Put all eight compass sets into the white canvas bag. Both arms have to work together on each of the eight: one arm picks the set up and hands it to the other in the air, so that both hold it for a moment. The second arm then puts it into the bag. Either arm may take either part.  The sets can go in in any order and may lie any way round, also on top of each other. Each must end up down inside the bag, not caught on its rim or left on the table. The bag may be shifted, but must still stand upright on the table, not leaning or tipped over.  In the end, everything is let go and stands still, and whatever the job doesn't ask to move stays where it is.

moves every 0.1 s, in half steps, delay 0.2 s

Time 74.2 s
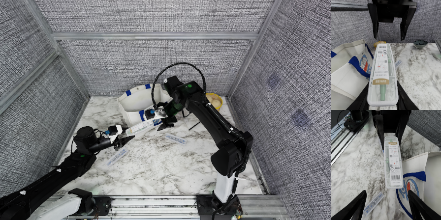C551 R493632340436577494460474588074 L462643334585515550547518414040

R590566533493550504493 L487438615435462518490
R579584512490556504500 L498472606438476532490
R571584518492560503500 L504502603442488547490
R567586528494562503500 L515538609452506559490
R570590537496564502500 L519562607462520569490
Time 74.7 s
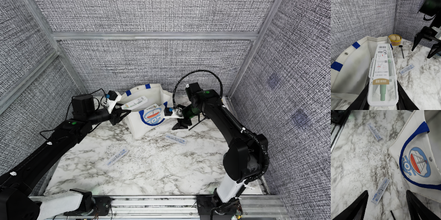C551 R513647346436576504487484598068 L458626360571538560564500423040

R570596534494560500500 L536588607475526564490
R569596530496556499500 L546598605484528557490
R556600523496544496500 L550608581487516537490
R546604516496536496500 L548608568489504520490
R530590512497524494500 L530612521482494507490
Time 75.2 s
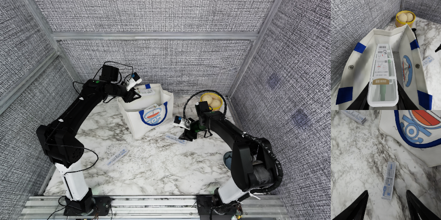C551 R526671345439578515523499597068 L467634390558567547556509418040

R524584507496516496500 L518604498479488502490
R517562505497510494500 L508578483480486498490
R514546503498506493500 L504550479484488496490
R507512510506502494500 L501512487494492494490
R503490514510498498500 L495492487497496497490
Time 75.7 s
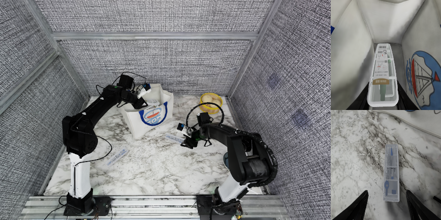C551 R530688344441579517535506594068 L472658392551577538558501419040

R503488511508498497500 L493488487
R503490508508498497500 L493488487
R503490508507498496500 L493486487
R503490508506498497500 L493486487
R504490507506500497500 L493486487
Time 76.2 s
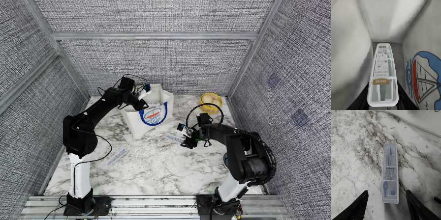C551 R530688344441579518535505594068 L473660392552576539560500420040

R504490507506500497500 L493486487
R504490507506498497500 L493486487
R504490507506498497500 L493488487
R504490507506498497500 L496490490
R504490507506498497500 L497492494
R504490507506498497500 L499494499
R504490507506498497500 L499494501
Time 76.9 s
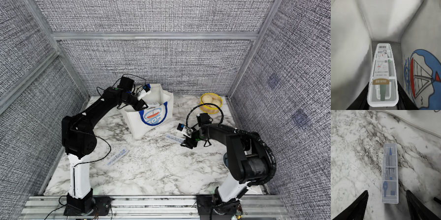C551 R530688344441579518535505594068 L472659391551577537560499420040

R504490507506498497500 L500496500
R504490507506500497500 L500496500
R504490507 L500496500
R504490507 L497494500
R504492507 L499494501
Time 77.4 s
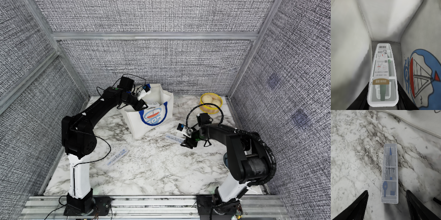C551 R530688345441579518534504594068 L472659391551577537560499420040

R504492507 L500496500
R504492507 L500496500
R503492506 L500496500
R502504516507504496500 L500496500501500499514
R502518524511506494500 L500496500501500499514
R498530523511506494500 L500496500501500499513
R497544514506506494500
R494556500
R494562494494502497500
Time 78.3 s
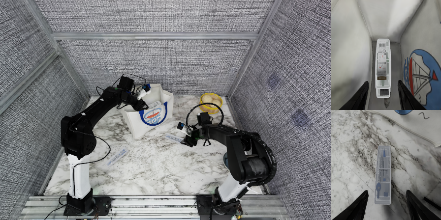C551 R530688348443578524536497593068 L472658390551577538560499420052

R498560490491502497500 L498498490494506497500
R500560486491502497500 L495496479489510497500
R502554480490504496479 L492472479490512493500
R504550476489504495479 L490448487496514490500
R502538480490504496460 L489410497507514484500
